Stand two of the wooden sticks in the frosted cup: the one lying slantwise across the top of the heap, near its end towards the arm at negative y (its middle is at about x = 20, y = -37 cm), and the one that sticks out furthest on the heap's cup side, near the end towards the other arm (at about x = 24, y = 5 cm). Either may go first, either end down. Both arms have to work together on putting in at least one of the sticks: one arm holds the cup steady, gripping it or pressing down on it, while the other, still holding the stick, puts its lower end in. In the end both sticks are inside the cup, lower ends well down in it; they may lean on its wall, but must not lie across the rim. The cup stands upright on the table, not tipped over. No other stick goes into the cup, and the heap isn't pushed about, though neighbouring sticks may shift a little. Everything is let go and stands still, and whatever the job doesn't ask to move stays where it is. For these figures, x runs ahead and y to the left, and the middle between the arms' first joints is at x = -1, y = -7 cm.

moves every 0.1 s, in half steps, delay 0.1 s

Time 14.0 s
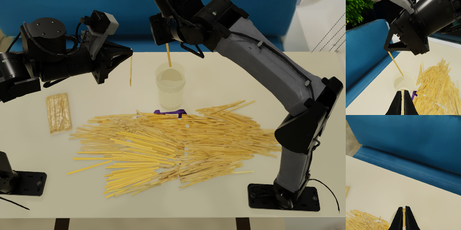C563 R497633385472564572593501536005 L478632360583532547550499413005

R502502496
R502502496
R502502496
R502502496
R502502498
R502502498
R502502498
R502502498
R502502498
R502502498
R502502498
R502502498
R502502498
R494510499502496504500
R486518501507492509500
R486538497511488511500
R484536496516484517500
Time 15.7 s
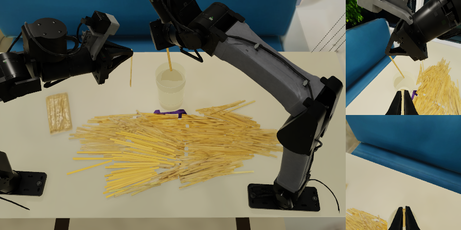C563 R497642384473566570593498537005 L478633360582532547550499413005

R485532495518482518500
R482528498518482522500
R480504504518486520500
R480508502516486519500
R484516502516486519500
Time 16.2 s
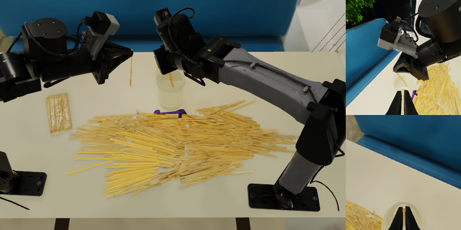C563 R497657380466563569589499545005 L478633360582532547550499413005

R492514497513488515500
R494520499509488513500
R492514503509490513500
R496512502507492513500
R498510504505494510500
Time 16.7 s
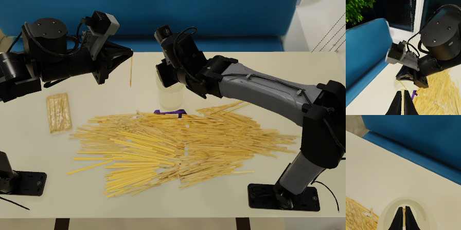C563 R497669378462563567586499551005 L478633360582532547550499413005

R499502506505496510500
R499500506503498508500
R501504506503498508500
R501504506501498506500
R501508506
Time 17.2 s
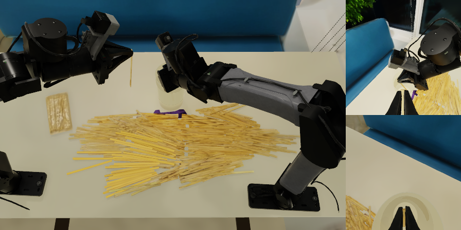C563 R497673377461564566586499552005 L478633360582532547550499413005

R499506508500498504500
R501512506498500504500
R501514508498500502500
R501514508
R501512508
R499512508
R499512508
R499512508
R499512508
R499512506
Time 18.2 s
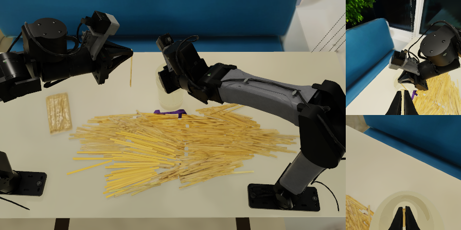C563 R498673377460564566586500552005 L478633360582532547550499413005

R498512504
R498506502
hold
hold
hold
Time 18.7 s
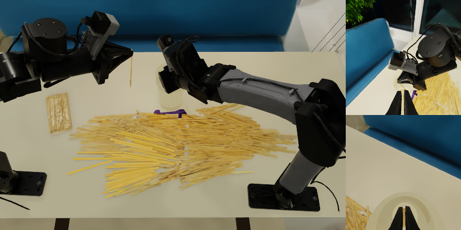C563 R498675378460564566586500552005 L478633360582532547550499413005

hold
hold
R502500500500500500514
R502500500500500500509
R500500498
hold
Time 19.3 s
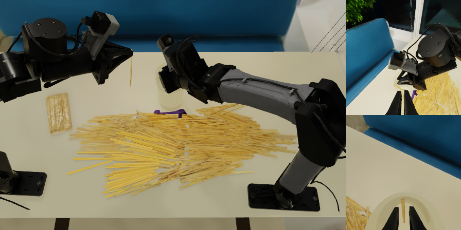C563 R498675378460564566586500551015 L478633360582532547550499413005

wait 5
R502482496502500502500
R503466494506500503500
R509446485513498509500
R514430481521496514500
R520420476532492523500
R516416476541488528500
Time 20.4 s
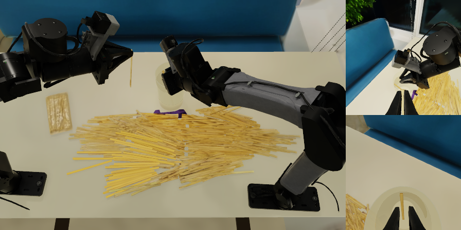C563 R501672375458560568585501552015 L478633360582532547550499413005

R514424477545486532500
R510424479550484535500
R508422479552484539500
R504416480554482541500
R503424488550484537500
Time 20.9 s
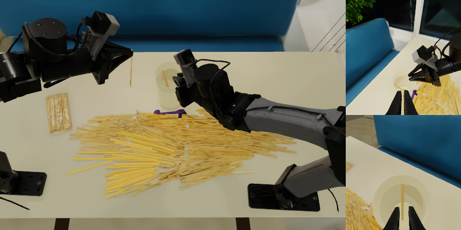C563 R505671368444537574580501560015 L478633360582532547550499413005

R501434492545488534500
R500452498537492527500
R496468500528494521500
R494478505519496514500
R497492506513498509500
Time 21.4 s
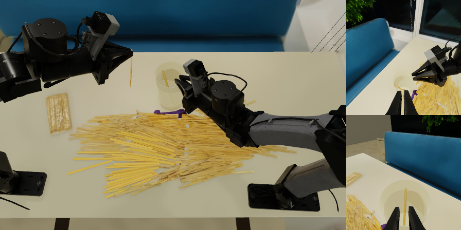C563 R506670366437518575577501564015 L478633360582532547550499413005

R497494506511498507500
R499498506509500505500
R500498504508500503500
R500498504506500503500
R500504502506500503500
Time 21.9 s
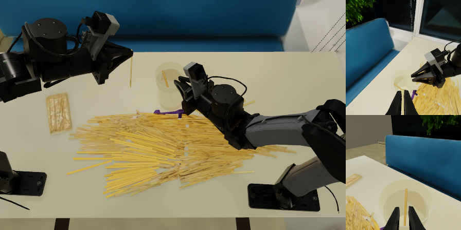C563 R506671367436514576577502564015 L478633360582532547550499413005

R500510502
R500516502
R500516502
R502516502
R502516500497500494500
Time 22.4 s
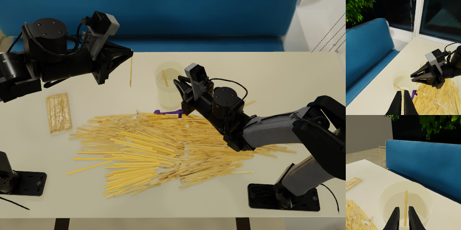C563 R505671367436510576577502564015 L478633360582532547550499413005

R502516500497500492500
R502516500497500492500
R502516500497500492500
R502516500497500494500
R502516500495500494500
R502516500495500494500
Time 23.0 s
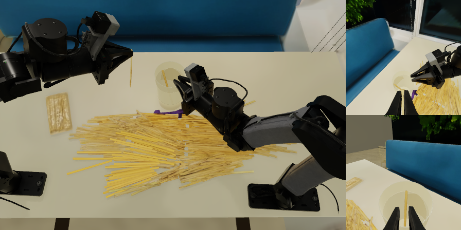C563 R505671367436510576576501565015 L478633360582532547550499413005

R502516500495500494500
R502516500495500494500
R502516500495500494500
R502514500496500496500
R502514500496500496500
R502514500496500496500
R502514500
R502512500
R502512500
R502510500
R502510500 L511498507
R502510500 L523498512
R502510500 L540498522
R502510500 L555496533
R502510500 L566490540
R502510500 L568482540502500496500
R502510500 L570478542
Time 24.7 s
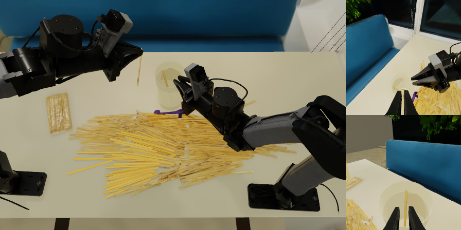C563 R505671367435510576576501565015 L486636365581536546549499413005

R502510500 L570478542502500496500
R502510500 L570482542
R502510500 L570486542
R502510500 L566498540
R502512500 L564506538498500502500
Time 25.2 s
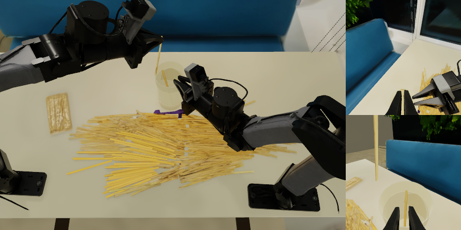C563 R505671367435510576576501565015 L497633371582534546549499413005

R502510500 L555526533496500504500
R502510500 L547540530497500506500
R502510500 L532568521493500511500
R502510500 L526582520493500513500
R502510500 L522592516493500513500
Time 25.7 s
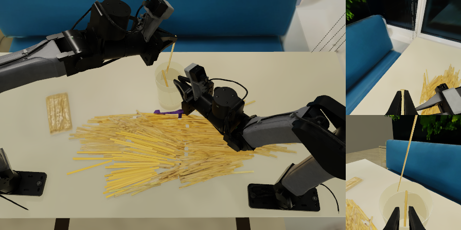C563 R505671367435510576576501565015 L505640376581538545549499413005

R502510500 L517604514491500515500
R502510500 L517590510493500513500
R502510500 L517592512493500513500
R502510500 L517592512495500511500
R502510500 L515578513497500508500
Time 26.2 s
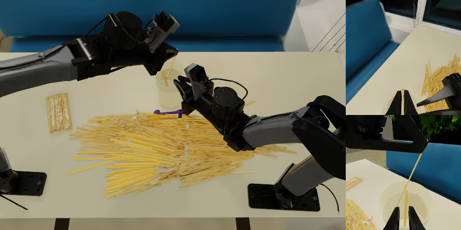C563 R505671367435510576576501565015 L506654376577547543549499413005

R502510500 L515584511495500511500
R502510500 L515576511495500509500
R502510500 L513568511497500508500
R502510500 L513568509497500508500
R502510500 L511564509497500508500
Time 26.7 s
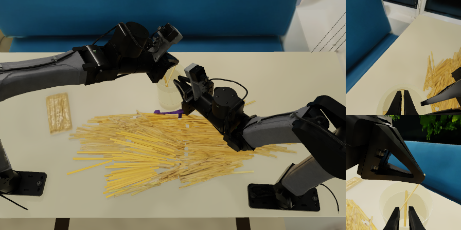C563 R505671367435510576576501565015 L506665377574553541549499413005

R502510500 L511558509497500506500
R502510500 L511552509497500506500
R502510500 L511548507
R502510500 L509548507
R502510500 L509550507499500506500
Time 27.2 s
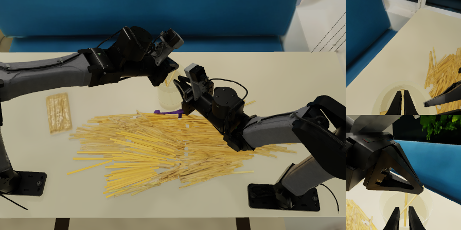C563 R505671367435510576576501565015 L506669377573555540549499413005

R502512500 L509552507497500506500
R502510500 L511548507497500506500
R502510500 L509540507
R502510500 L509534507
R502510500 L509530507
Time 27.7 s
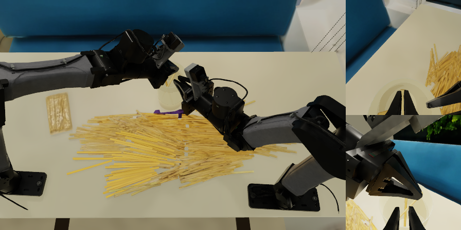C563 R505671367435510576576501565015 L506672377572557540549499413005

R502510500 L509530507
R502512500 L509530507
R502510500 L509524507
R502510500 L507508505
R502510500 L504496504
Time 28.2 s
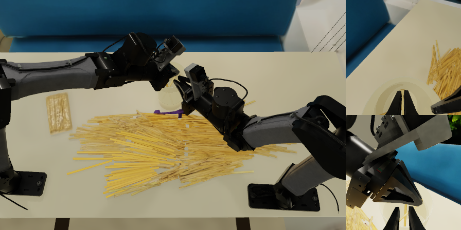C563 R505671367435510576576501565015 L507676377571559539549499413005

R502510500 L502496504
R502510500 L502496504
R502510500 L502496504
R502510500 L502496502
R502510500 L502496502
R502510500 L500496502
R502510500 L500496502
R502510500 L500496502
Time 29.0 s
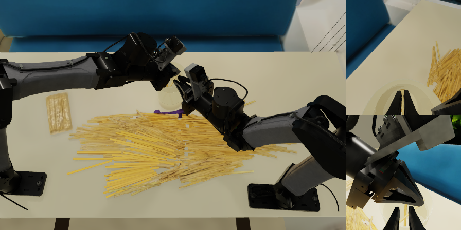C563 R505671367435510576576501565015 L507676377571559539549499413005

R502510500 L500496500
R502510500
R502510500
R502510500
R502510500 L498498500500500500514
R502510500 L498498500500500500509
R502510500
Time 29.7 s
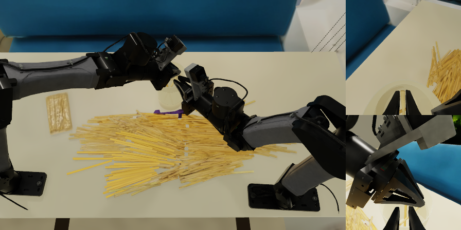C563 R505671367435510576576501565015 L507676378571558539549499413016

R502510500
R502510500
R502510500
R502510500
R502510500
R502510500
R502510500 L496488498
R502510500 L494476497
R502496500 L485452491
R502484500 L479428488
